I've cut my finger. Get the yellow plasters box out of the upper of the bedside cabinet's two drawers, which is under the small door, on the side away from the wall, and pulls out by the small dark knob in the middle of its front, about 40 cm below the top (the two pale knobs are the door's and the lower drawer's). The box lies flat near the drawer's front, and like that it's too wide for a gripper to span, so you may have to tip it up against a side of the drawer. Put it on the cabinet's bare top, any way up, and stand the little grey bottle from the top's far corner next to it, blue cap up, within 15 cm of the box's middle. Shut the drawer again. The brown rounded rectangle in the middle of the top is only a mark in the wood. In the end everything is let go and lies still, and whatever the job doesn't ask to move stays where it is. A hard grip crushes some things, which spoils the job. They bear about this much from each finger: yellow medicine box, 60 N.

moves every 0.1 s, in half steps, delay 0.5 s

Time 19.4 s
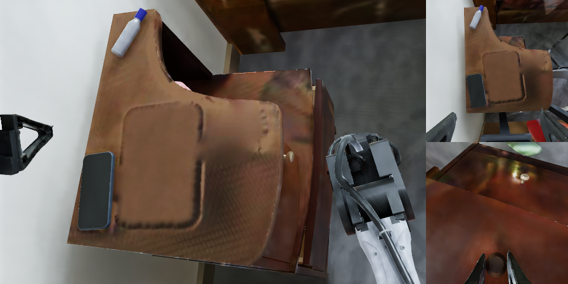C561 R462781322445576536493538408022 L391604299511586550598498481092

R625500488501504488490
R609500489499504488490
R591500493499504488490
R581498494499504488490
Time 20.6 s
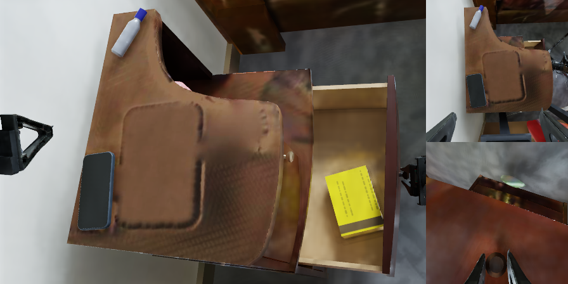C561 R500781317444575536493538408022 L391604299511586550598498481092

R534498501499504490490
R528500502499504490490
R520500504499504492490
R514500503498504494490
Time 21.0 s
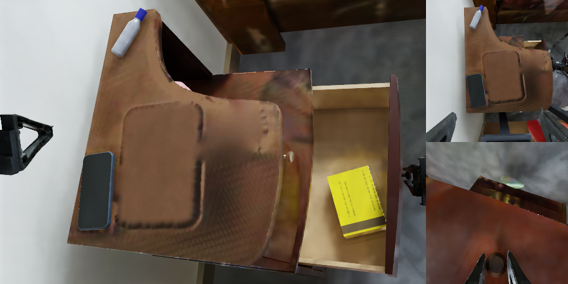C561 R501781316444575536493538408022 L391604299511586550598498481092

R510500503498502494490
R508500503
R506500502
R504500504
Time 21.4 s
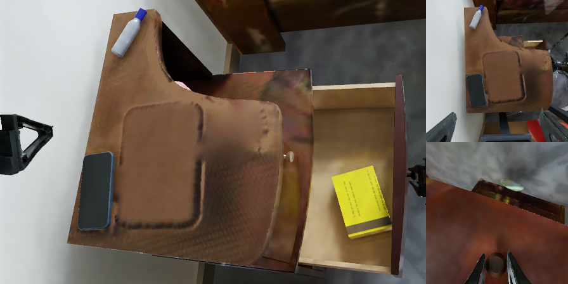C561 R504781316445576536493539408022 L391604299511586550598498481092

R504500504
R502500502
R504500504
R504498504
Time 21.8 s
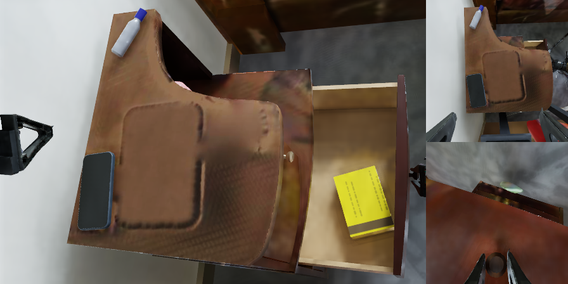C561 R505781316447577536493538408022 L391604299511586550598498481092

R504498504
R504498504
R504500504
R504498504
R502498504500502498524
R500498504500502498524
R490496503500500504515
R467486511505496512500
R473462506507492517500
R484444497509492519500
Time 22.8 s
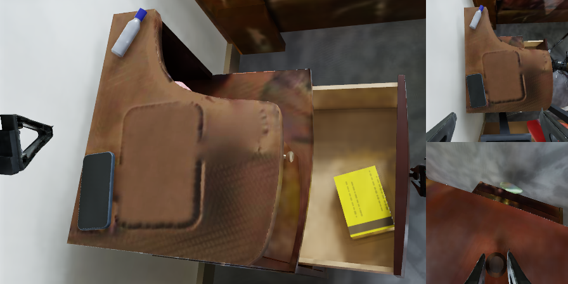C561 R505781316448578536493538408026 L391604299511586550598498481092

R489414489513478511500
R491392485520466504500
R475386486527446492494
R461392487531436486494
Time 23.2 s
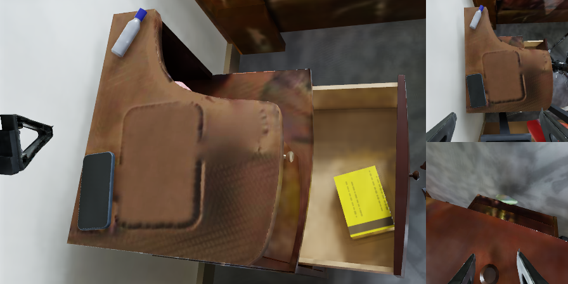C561 R510784314456583534493534406045 L391604299511586550598498481092

R449402484532428482493
R445408482532426480500
R433416485532422478493
R422422492532422478495
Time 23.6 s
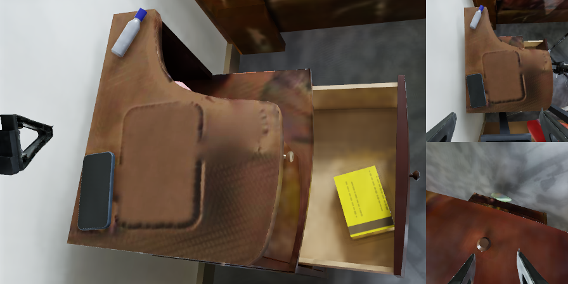C561 R514773308457585530498532405044 L391604299511586550598498481092

R406438494528422478491
R398450496526424480493
R382466499524424480489
R372476500524426480492
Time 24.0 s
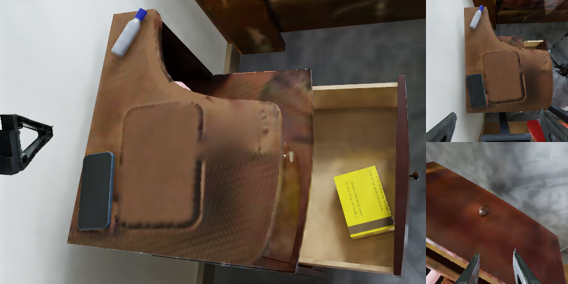C561 R513757302463589525530537412035 L391604299511586550598498481092

R355492502522428480488
R347502502520430480492
R355506502515438483494
R370510496511446487500
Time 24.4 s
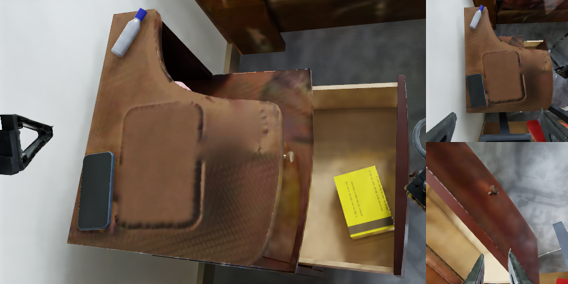C561 R504748300473593523565535433023 L391604299511586550598498481092

R402510498508460495495
R422512502506468500500
R440512495503478508500
R448514492499482512500
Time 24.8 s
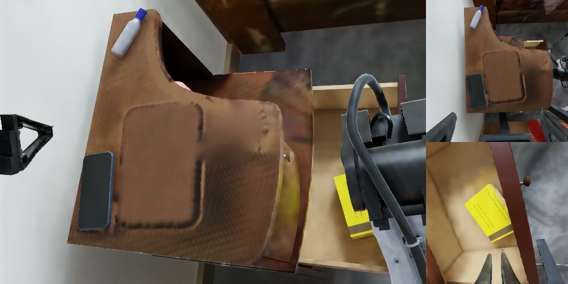C561 R485746300483595525589525463007 L391604299511586550598498481092

R451516486497484516500
R449516484495484516500
R447516484495484518500
R447516484495484518500
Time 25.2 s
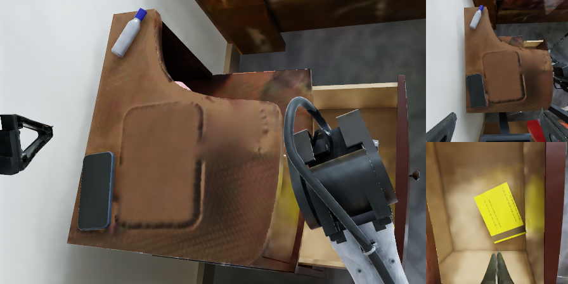C561 R475746301490596527597516479000 L391604299511586550598498481092

R453516480495484518500
R464512479495488516500
R473506486495492514500
R481502492497496512500
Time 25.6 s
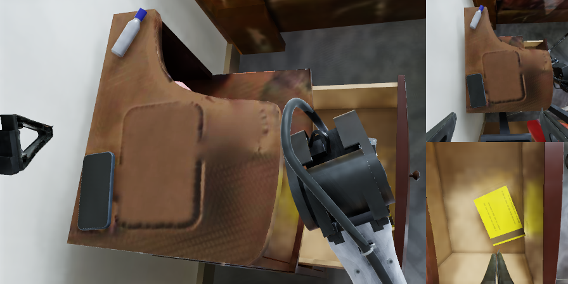C561 R475746302492595529597514480000 L391604299511586550598498481092

R486500497497498508500
R492500497
hold
hold
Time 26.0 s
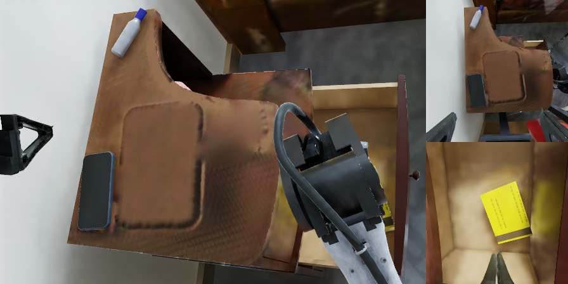C561 R471748301487595527597517485000 L391604299511586550598498481092

hold
hold
R492522501496498506500
R484546503491498513500
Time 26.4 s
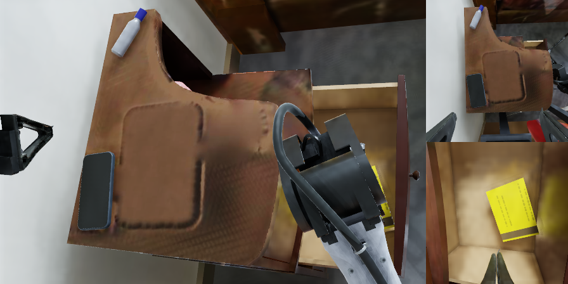C561 R469748300483595526597521486000 L391604299511586550598498481092

R470574500486496523500
R464590495482494529500
R462592497482494529500
R462588503486496527500
R465578509492498519500
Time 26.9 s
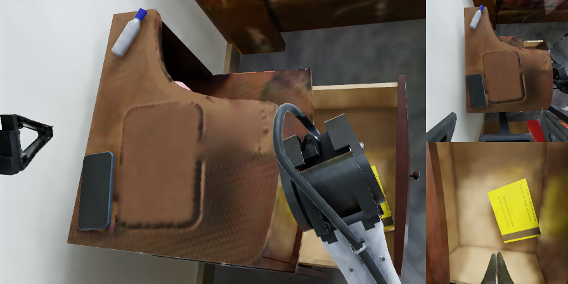C561 R467750301481595526596523487000 L391604299511586550598498481092

R469572512495500514500
R473564510495502508500
R475558508496502504500
R478552502
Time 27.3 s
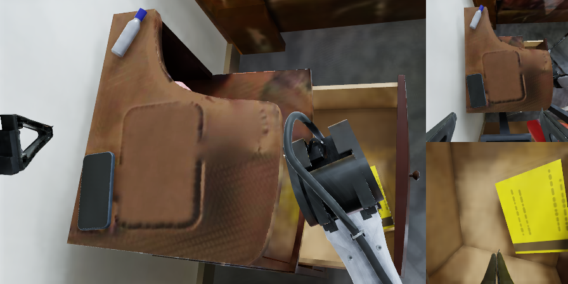C561 R460766301469594516594533488000 L391604299511586550598498481092

R484550501
R496548500498504500500
R502548498496504496500
R518532499495504484500
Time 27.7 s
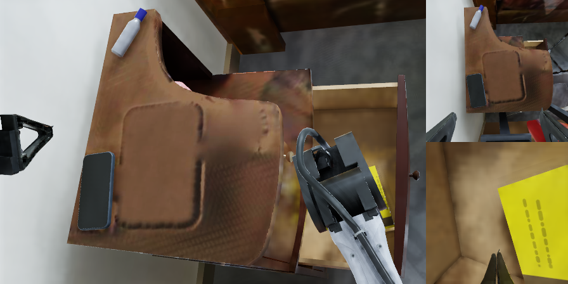C561 R456778303463592514592539488000 L391604299511586550598498481092

R532516507496502474500
R538504523499502468500
R547502534501504466500
R555500543505504462500
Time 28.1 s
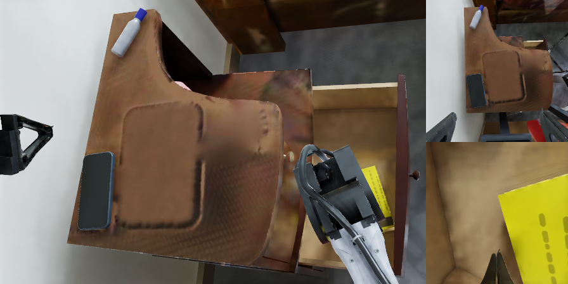C561 R453787304463592514591539488000 L391604299511586550598498481092

R561500545505502462500
R559500535505502466500
R556500527506502472500
R557504513504502478500
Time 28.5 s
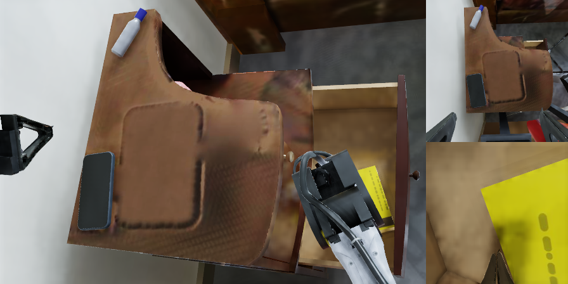C561 R454790302470595507594531487000 L391604299511586550598498481092

R560504507502502480500
R556504504499504482500
R552504502499506484500
R548504500499506486500
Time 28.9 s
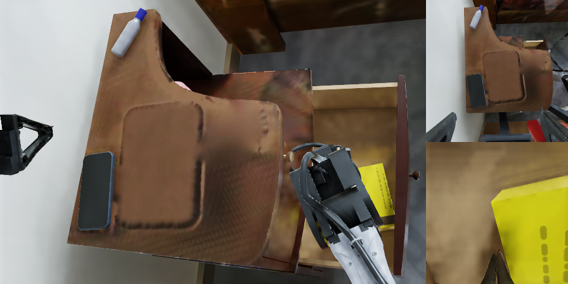C561 R459790308483598508598518488000 L391604299511586550598498481092

R544504498499506486500
R544504498499506488500
R542504497499506488500
R540504497499506488500
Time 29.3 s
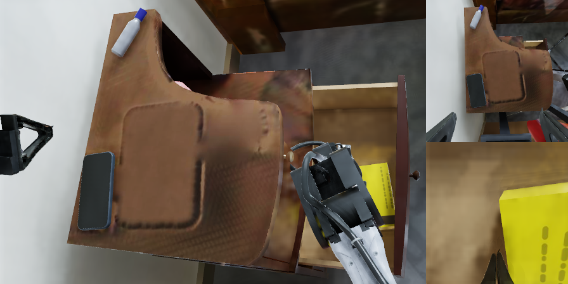C561 R461790309487599509598514490000 L390604299511586550598498481092

R535504495497506488500
R525504492497504492500
R521504488497502492500
R519504487496502494500
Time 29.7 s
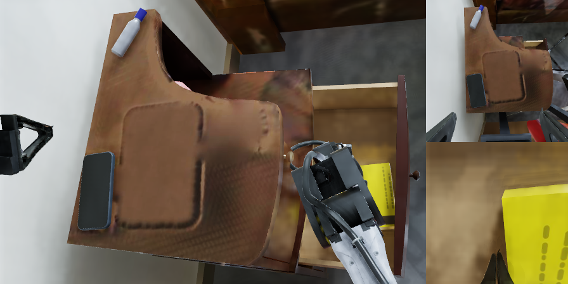C561 R462790310488599510599513490000 L390604299511586550598498481092

R517504487496502494500
R517504487496502494500
R517504487496502494500
R517504487496502494500
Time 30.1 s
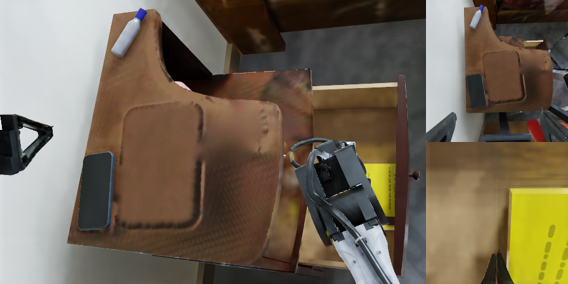C561 R464790311490599511599512488000 L390604299511586550598498481092

R517504487496502494500
R515504487496502496500
R515504487496502496500
R515504487496502496500
R515504485496502496500
R513494487496502494500
R513484489496502494500
R510474495496502494500
R506470498
R504468502
R502466504
R501462508500500494500
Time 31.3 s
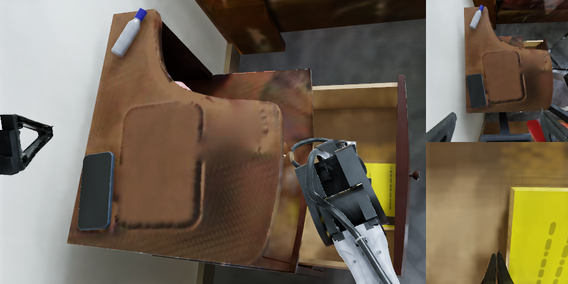C561 R465790311491599511599511488000 L390604299511586550598498481092

R499460512
R501458512502500494500
R503456512502500494500
R505456512503500492500
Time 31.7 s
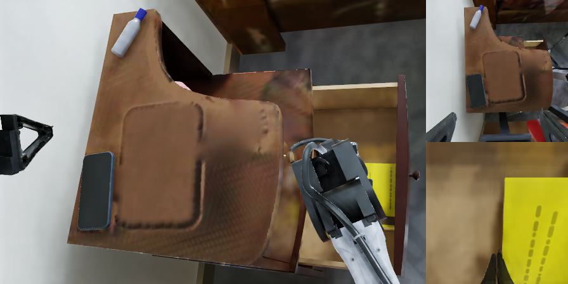C561 R466786309493599508599508487000 L390604299511586550598498481092

R507458515503500490500
R513458515501500486500
R517458515501500484500
R525462514501500482500
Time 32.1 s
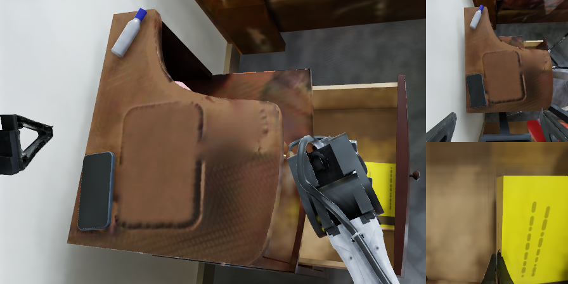C561 R466782308494600507599507487000 L390604299511586550598498481092

R529466514504498480500
R537472515504498478500
R545476514502498476500
R553478512502498478500
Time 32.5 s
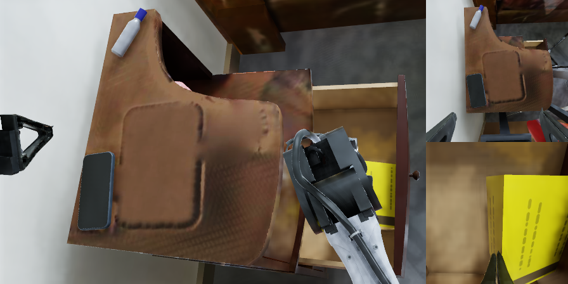C561 R468777308498600505599503487000 L390604299511586550598498481092

R561482511504500480500
R551460510505500484500
R539440509505500486500
R521442484505498488500
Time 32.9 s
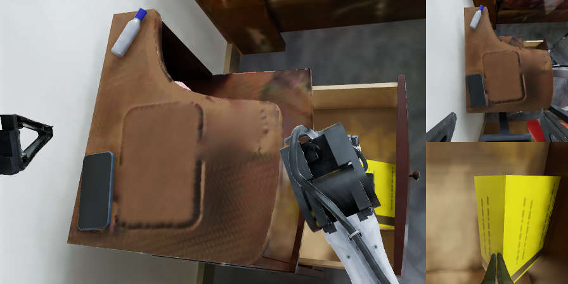C561 R471774307504600503599497487000 L390604299511586550598498481092

R486446471506496494500
R467454465510494499500
R453466464514494501500
R448474478514494503500
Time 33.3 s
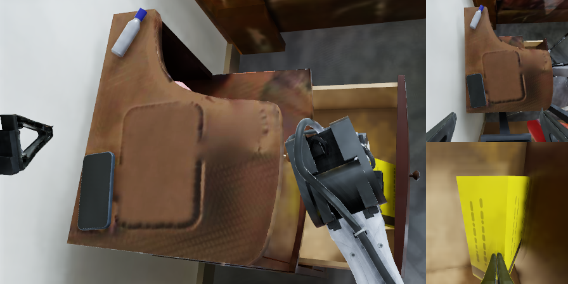C561 R479770306512599501598488486000 L390604299511586550598498481092

R449480490511496507500
R448480520513498511500
R447480540515500513500
R444480550517498515500
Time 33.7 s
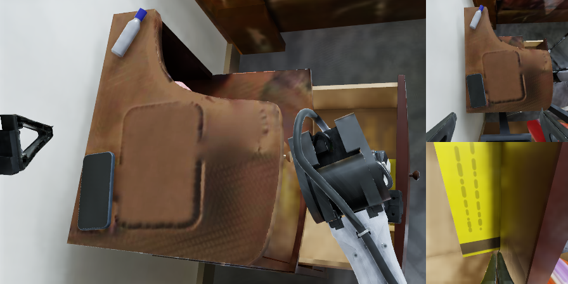C561 R488766292524597497596476487000 L390604299511586550598498481092

R444480550515498515500
R442480548515496517500
R442480548515496517500
R449484540511498515500
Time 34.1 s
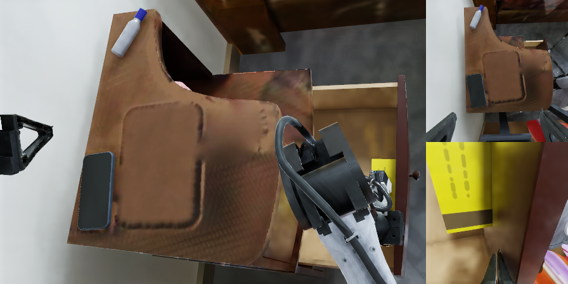C561 R489766283529596495595471488000 L390604299511586550598498481092

R468492520505500512500
R483502507501500508500
R492504503
R496502502
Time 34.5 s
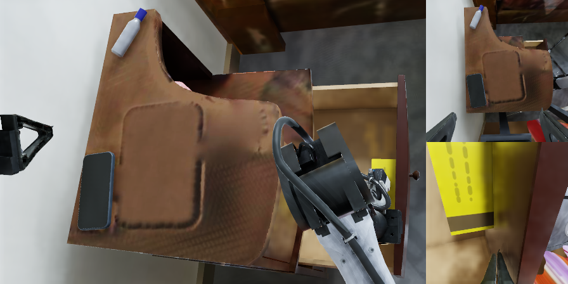C561 R487765285528596499595472487000 L390604299511586550598498481092

hold
hold
hold
hold
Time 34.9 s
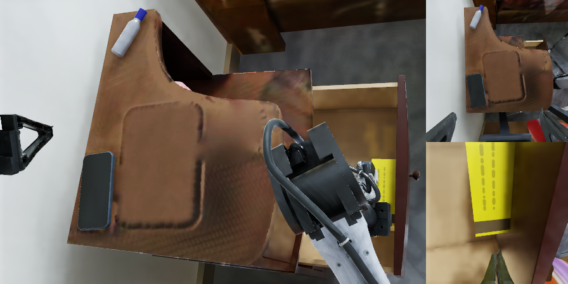C561 R482763289523597502597478487000 L390604299511586550598498481092

R510508481496500494500
R519514457493502489500
R524534450491502487500
R529552442489502485500
R530568446489502485500
R528570454491502487500
R524562472495500490500
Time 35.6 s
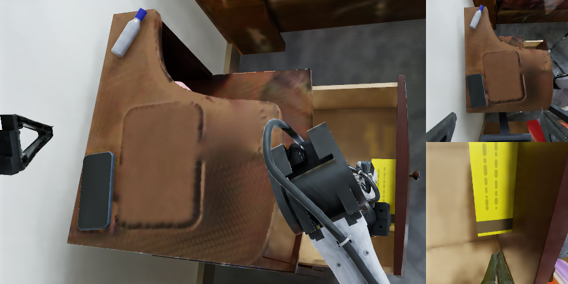C561 R481763289522598502597479487000 L390604299511586550598498481092

R524556482495500492500
R525542494495500492500
R526528504493500493500
R519520512496500496500
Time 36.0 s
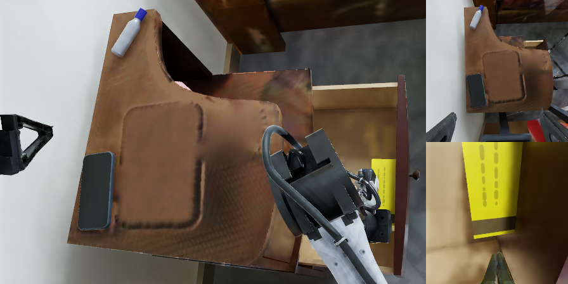C561 R482769286525597501596476487000 L390604299511586550598498481092

R515518517498498500500
R511518509498498502500
R510520501496498504500
R506522498494498506500
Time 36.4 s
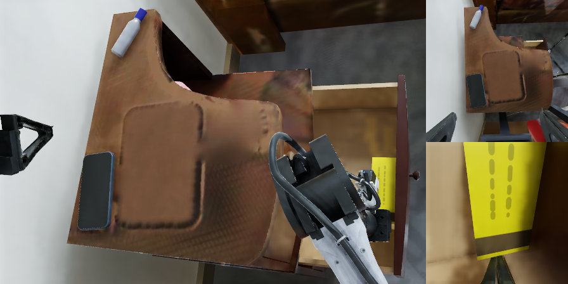C561 R482775288525597501596475487000 L390604299511586550598498481092

R504522500495500508500
R502524504495500510500
R504524498493500509500
R502526500495498510500
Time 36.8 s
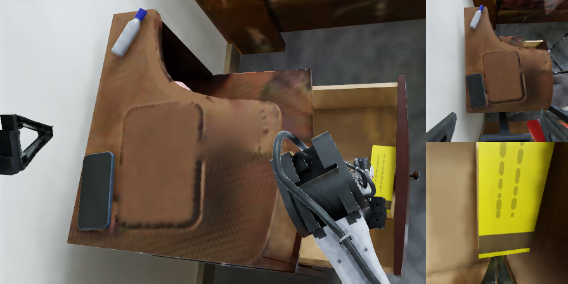C561 R479775295523597506597478486000 L390604299511586550598498481092

R502526500495498508500
R502528500495498508500
R502526500495498508500
R510516481494500506500
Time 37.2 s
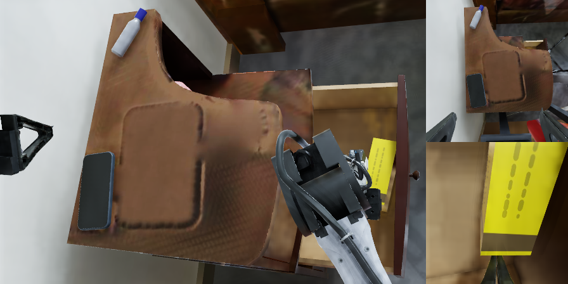C561 R476775301517598508598484486000 L390604299511586550598498481092

R515508459492500501500
R520490451490500499500
R517468457490500497500
R509442493498502498514
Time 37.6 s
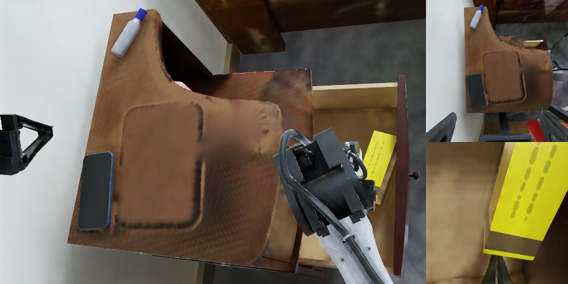C561 R472775306510599511599491487000 L390604299511586550598498481092

R505430518504504498507
R514440531509512493523
R524460530509522487518
R538482529510528479537
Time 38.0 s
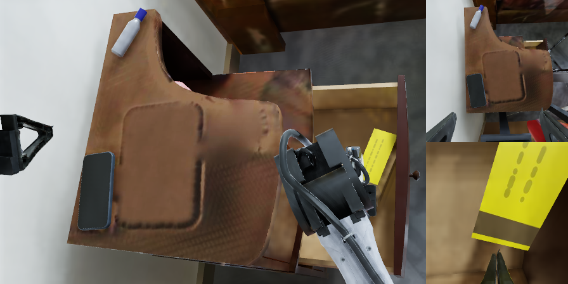C561 R473775301509599508599492487000 L390604299511586550598498481092

R543492536512534475526
R540496547516534473534
R543504542514534473523
R543516515508528477518
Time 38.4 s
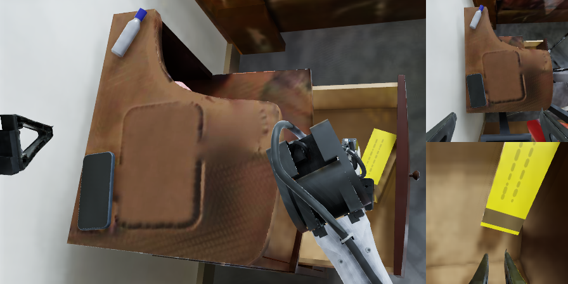C561 R472765305509599511599492485021 L390604299511586550598498481092

R543526489502522480508
R540532471495514484500
R535530467493510485500
R530528470493506489500
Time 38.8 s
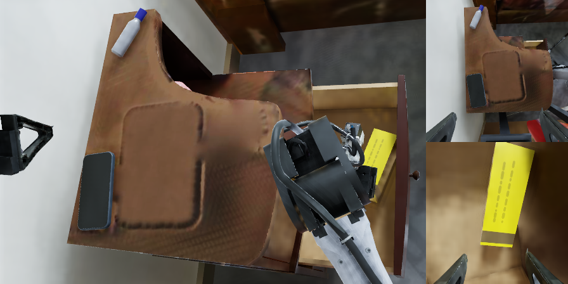C561 R475761315519597517595487470069 L390604299511586550598498481092

R528526470493504489500
R526526470493504489500
R527528468493504491500
R522524472493502493500
